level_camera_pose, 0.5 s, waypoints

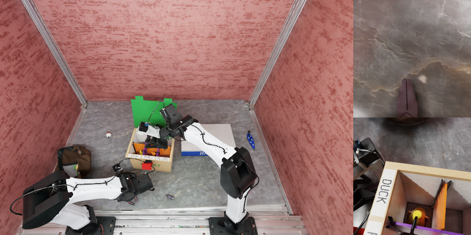R -123 684 408, -78 62 -7, -8 1 100, 22. L -240 876 292, -30 83 47, 84 -1 55, 45. Camera 892, 1 77 63, 100 -1 0
R469671352422562493492501600022 L440719323470583547584499555045

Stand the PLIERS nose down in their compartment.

R469671352422562493492502600022 L439720323468582548584501555046
